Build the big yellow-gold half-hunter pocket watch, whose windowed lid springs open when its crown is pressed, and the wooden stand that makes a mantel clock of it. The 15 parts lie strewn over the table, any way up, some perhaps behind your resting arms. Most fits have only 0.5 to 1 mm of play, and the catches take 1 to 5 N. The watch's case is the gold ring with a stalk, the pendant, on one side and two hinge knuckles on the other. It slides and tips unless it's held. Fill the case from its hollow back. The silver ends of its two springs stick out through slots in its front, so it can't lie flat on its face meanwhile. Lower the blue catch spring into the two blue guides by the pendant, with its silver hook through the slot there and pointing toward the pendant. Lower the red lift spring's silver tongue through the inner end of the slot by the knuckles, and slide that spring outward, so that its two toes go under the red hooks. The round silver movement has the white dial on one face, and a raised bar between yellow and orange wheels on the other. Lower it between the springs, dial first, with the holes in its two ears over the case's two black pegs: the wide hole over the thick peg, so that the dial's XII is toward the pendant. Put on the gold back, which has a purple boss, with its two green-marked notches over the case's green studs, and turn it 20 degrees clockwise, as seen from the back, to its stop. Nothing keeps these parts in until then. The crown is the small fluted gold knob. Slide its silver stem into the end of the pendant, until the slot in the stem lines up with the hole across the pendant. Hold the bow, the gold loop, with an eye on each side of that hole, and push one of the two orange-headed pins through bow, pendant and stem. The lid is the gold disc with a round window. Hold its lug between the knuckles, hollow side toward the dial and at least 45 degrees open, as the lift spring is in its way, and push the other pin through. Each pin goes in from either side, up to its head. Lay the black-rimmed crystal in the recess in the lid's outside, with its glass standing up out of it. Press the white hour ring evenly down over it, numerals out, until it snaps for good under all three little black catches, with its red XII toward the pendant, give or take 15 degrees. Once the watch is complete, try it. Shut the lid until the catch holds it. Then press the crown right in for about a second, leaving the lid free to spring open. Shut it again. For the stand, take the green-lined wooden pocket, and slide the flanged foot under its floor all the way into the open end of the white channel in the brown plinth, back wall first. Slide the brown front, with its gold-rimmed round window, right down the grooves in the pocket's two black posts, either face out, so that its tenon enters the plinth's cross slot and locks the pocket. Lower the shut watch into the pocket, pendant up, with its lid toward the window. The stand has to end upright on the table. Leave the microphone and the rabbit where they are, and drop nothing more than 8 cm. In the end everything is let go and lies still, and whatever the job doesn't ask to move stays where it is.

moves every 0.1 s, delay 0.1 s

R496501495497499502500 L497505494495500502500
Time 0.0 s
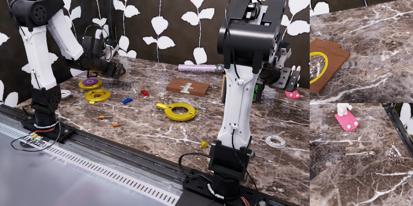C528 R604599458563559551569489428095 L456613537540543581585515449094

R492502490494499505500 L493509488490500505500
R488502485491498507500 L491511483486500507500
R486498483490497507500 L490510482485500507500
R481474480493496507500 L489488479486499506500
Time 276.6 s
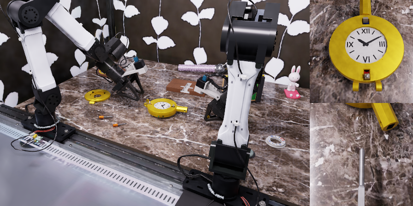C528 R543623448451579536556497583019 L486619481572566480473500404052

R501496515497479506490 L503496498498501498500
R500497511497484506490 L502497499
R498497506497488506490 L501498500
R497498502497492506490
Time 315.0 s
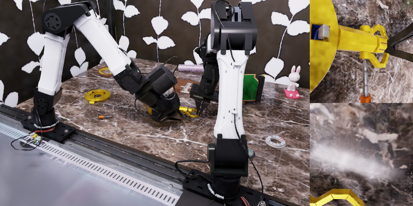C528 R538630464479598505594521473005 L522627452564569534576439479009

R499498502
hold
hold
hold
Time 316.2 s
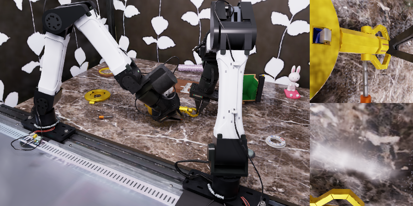C528 R538629465480598505594520473005 L522627453564569533577439479009

L503501506
L503501507
L502501508
L502501509502500500491
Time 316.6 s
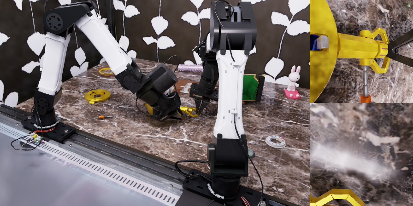C528 R538629465480598505594520474005 L523627455564569533576439479009

L502501509
L503501509
L503500510
L503500510
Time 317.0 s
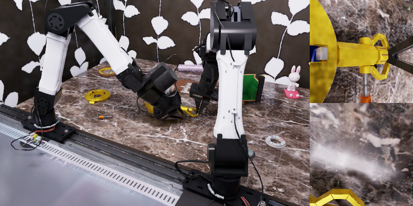C528 R538629465480598506594521474005 L523627457564569533576439478009

L503500510
R499501497 L503500511
R499501497 L503500512
R499500497 L503500511
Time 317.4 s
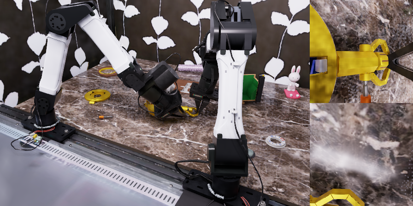C528 R538629466481598507594520474005 L524627459564569533576439478009

R500500497 L503500511
R499500497 L502500509
R499500497 L502500506
R499500497 L501500504
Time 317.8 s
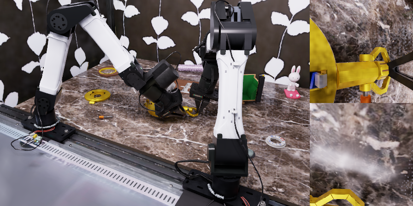C528 R538630466481598507594520474005 L524627461564569532576439478009

R499500497 L501500504
R500500497 L501500504
R500500498 L501500504
L501500504
L501500503
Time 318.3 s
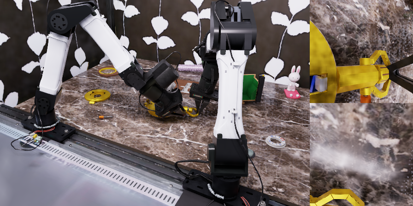C528 R538630465481598506594520474005 L524627461564569533576439478009

L500499502
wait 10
L500500500
hold
hold
hold
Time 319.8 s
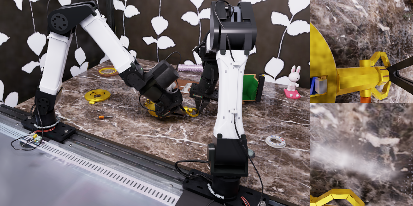C528 R538630465481598506594520474005 L525627461564569533576440477009

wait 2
R500500500500500500514 L500500499499500500514
R500500500500500500512 L500500499499500500509
R500500500500500500509 L500500499499500500507
R501499504 L500502496498502501500
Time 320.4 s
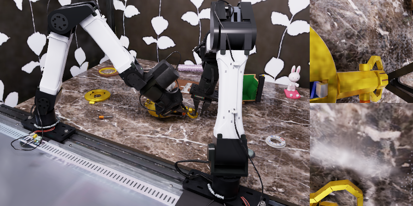C528 R538630464480598503594520474016 L525627463564568536576439478019

R501499506 L500503494497503501500
R501499507503500499500 L499503494497503501500
R501499506 L499503494497503501500
R502499506 L499503495498502501500
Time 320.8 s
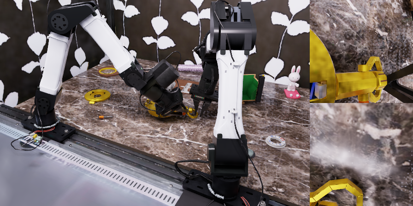C528 R538630464480598503594520474016 L525626462564568536576439478018

R502499505 L499503497
R501499503 L498502498
R501499502 L498502499
L498502499
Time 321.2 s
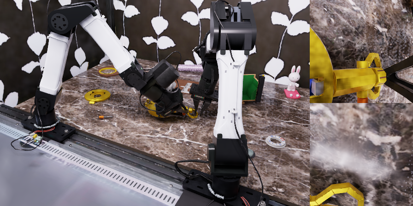C528 R538630465480598505594521474016 L525627462565568534576439477018

L498502500
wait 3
R502496500 L497500496500501500500
R503492500502501499500 L495498492
R503487500503501500500 L493497489500503500500
R503484500504501500500 L492494488
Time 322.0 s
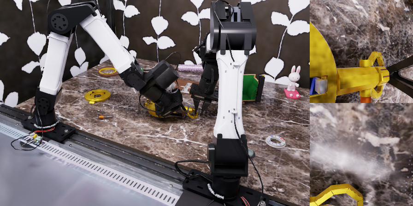C528 R538630465481598505594520474016 L524628461564569533577440477018

R503483499505501500500 L493491489500503499500
R503481499505501500500 L494489490500503498500
R503483498505501500500 L494488491500502498500
R503485496504501500500 L495488490500503498500
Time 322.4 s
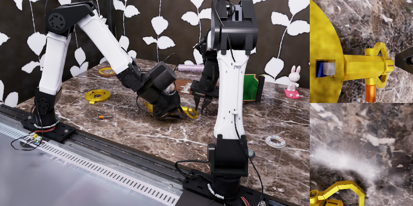C528 R539626466481598509594521474016 L522628459564570532577440476018

R503486495503501500500 L495486489500503497500
R503487495503501500500 L495486490500503497500
R502490495 L497488493500502497500
R502492494 L499489495500501497500
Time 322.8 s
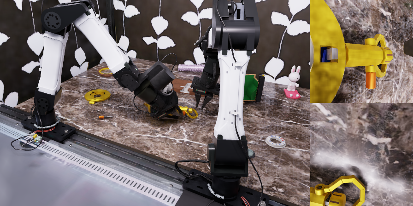C528 R539624466481597512594521474016 L521627457565570530576440474018

R501495494 L500491497
R501495494 L500491497
R501495494 L500491497
R501495494 L500491497
R501496495 L500491497
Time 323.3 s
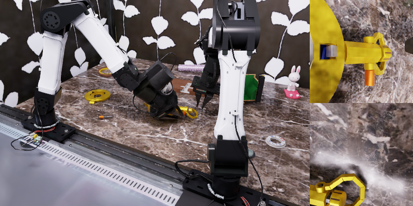C528 R540623466481597513594521474016 L520626456565569530576440474018

R500497496 L501493499
R500499497 L501497500
R499501498
hold
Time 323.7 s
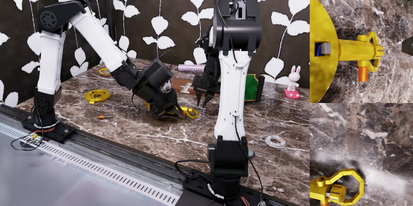C528 R540622465481597513594521474016 L520624455567568530574439474018

hold
hold
L485503503499501507500
L470505505498502514500
L467506506498502516500
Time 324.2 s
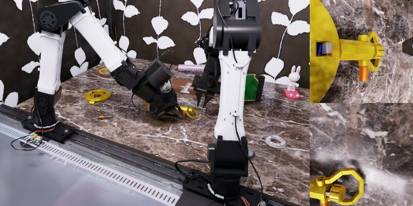C528 R540622465481597513594521474016 L519624455566569529575440474018

L463499509498502515500
L459496513498502516500
L453492515497502516500
L464495510498502513500
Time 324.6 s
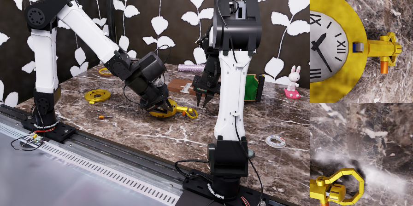C528 R540622465481597513594521474016 L510621458559576528581447475018

L463497508498503514519
L459499508497504515519
L454496512497503516511
L451492514497503515500
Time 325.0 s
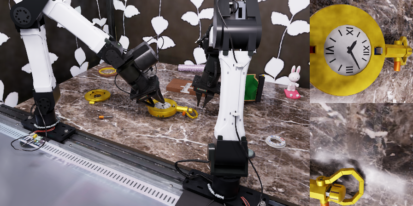C528 R540622465481597513594521474016 L501616462552581526585453476036

L451494513496504516500
L452499511496505516500
L450502511496505517500
L448503510495505517500
